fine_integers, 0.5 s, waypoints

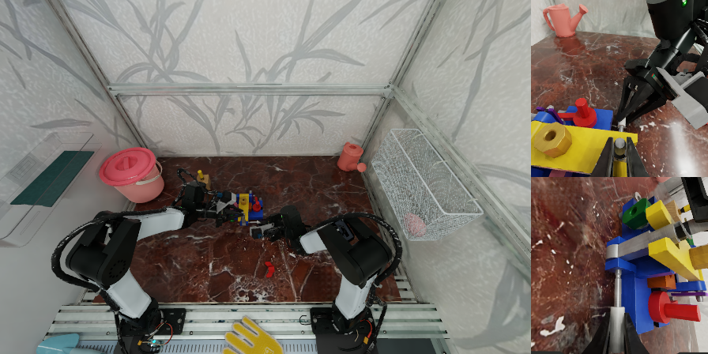R 332 -41 32, 49 72 -50, 70 2 72, 12. L 333 39 109, 10 -94 -34, -99 -12 3, 9. Camera -53 -57 797, 64 0 -77, 0 -100 0
33158,-4106,3163,-15272,-22471,-15739,1201,33336,3896,10918,15695,-13580,10749,922

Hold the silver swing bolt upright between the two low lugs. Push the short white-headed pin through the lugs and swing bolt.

33187,-3538,3163,-15224,-22453,-15726,0,33407,3873,11010,15693,-13582,10754,0
